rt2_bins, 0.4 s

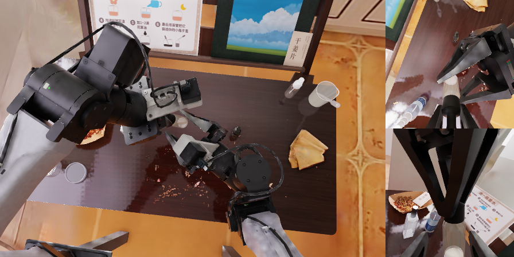R 329 -1 178, 54 84 -2, 78 -49 39, 53. L 327 21 223, 17 -44 -88, -93 -36 0, 22. Camera 179 -53 760, 24 3 -97, 14 -99 0

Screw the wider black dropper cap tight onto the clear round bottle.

0 111 110 127 128 133 132 105 128 128 128 128 128 128 211
